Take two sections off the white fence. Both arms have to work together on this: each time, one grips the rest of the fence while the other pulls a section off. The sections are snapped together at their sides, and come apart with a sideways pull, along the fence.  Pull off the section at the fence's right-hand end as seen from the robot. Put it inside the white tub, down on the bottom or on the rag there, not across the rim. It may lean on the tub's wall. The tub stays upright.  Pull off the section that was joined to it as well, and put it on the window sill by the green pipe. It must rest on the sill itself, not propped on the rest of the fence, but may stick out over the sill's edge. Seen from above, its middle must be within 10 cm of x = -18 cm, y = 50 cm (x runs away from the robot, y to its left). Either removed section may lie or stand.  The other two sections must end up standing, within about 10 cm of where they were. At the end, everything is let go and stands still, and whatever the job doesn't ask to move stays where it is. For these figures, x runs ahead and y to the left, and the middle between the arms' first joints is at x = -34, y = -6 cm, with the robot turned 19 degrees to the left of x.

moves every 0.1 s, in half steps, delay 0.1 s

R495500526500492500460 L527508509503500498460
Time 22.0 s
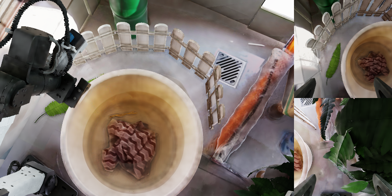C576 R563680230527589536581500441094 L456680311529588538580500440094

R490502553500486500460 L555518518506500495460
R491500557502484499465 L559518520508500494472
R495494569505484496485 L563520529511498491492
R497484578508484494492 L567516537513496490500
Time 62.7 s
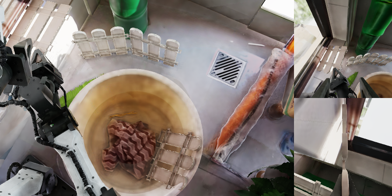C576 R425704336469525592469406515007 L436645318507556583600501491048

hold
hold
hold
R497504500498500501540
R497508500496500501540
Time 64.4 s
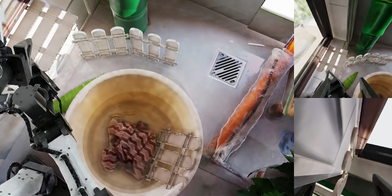C576 R418713329466533588475407526093 L436645318507556583600501491048

R518390445
R529378452
R533402467503506498500
R530438477500506497500
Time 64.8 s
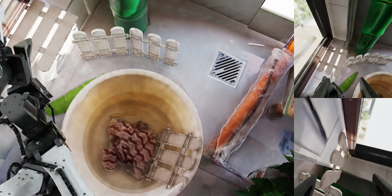C576 R416704323465533587474407525093 L436645318507556583600501491048

R525468483499504496500
R522478486496504495500
R520472487
R520470487
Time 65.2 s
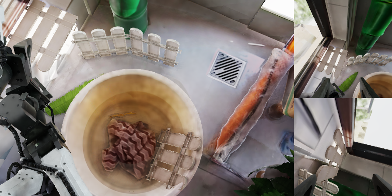C576 R418700321466534588474407525093 L436645318507556583600501491048

R516464488
R513464490
R508478494
R503502498
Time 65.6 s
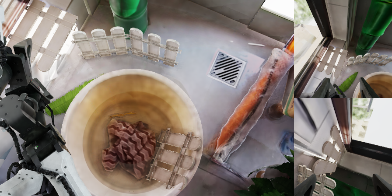C576 R420695320467533589474407525093 L436645318507556583600501491048

R501520502
R498522501
R498516501
R497512502
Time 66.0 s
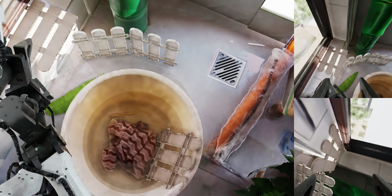C576 R420695319467533589474407525093 L436645318507556583600501491048

R498512504
R498510504
R498510504
R498510504
R498510504
R498510504
R497510502
R497510502
R497510502
R498508501
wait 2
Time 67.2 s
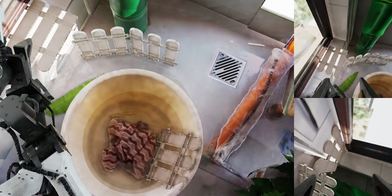C576 R420696320468534588474407526093 L436645318507556583600501491048

R500496500
hold
hold
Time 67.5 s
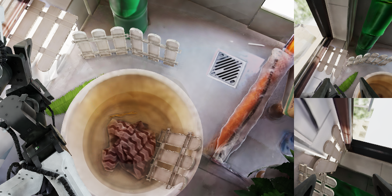C576 R420696320468534588474407526093 L436645318507556583600501491048

done
